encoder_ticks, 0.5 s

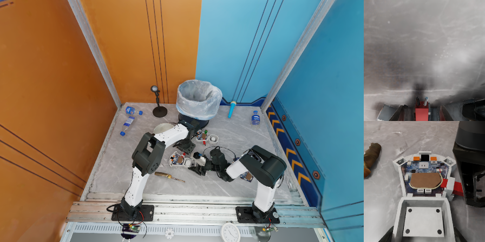R joints 40 110 29 50 -30 -16, 252 14 18, 25 86 -44, 96 -29 -1, 54. L joints -38 122 95 -62 1 -4, 323 49 36, 1 -2 -100, -57 -82 1, 37. Camera -119 75 865, 64 0 -77, 1 -100 1
2500,3295,2379,2618,1706,1869,54,1613,3438,3134,1342,2055,2007,37

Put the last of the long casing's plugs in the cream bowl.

2499,3302,2374,2584,1709,1872,13,1613,3449,3123,1360,2055,2007,38
